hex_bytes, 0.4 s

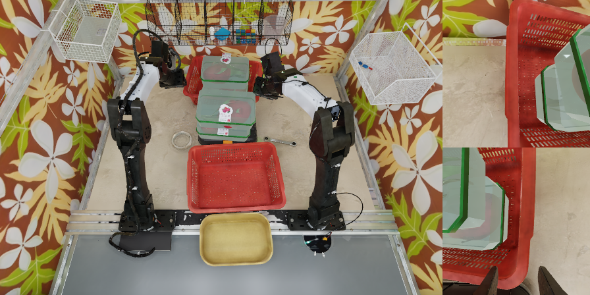R 155 741 686, -16 82 55, 96 27 -12, 38. L -183 743 739, 29 82 49, 96 -25 -15, 40. Camera 887, -1 87 49, 100 1 0

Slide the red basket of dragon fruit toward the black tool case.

7FE7F784C7F280F7F097D8007F88518267F9818959
